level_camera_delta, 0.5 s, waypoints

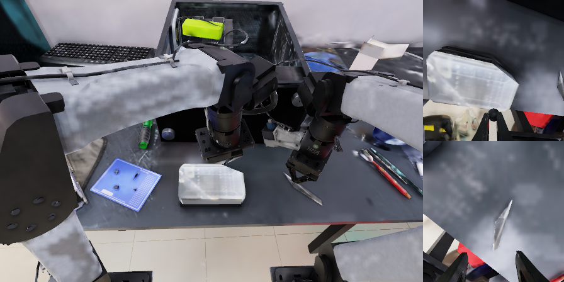R 217 475 300, 0 100 1, 58 -1 82, 54. L 32 429 301, 5 99 11, 96 -8 26, 10. Camera 564, 1 77 63, 100 -1 0

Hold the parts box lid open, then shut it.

R441464494503466504520 L407524503488515506495
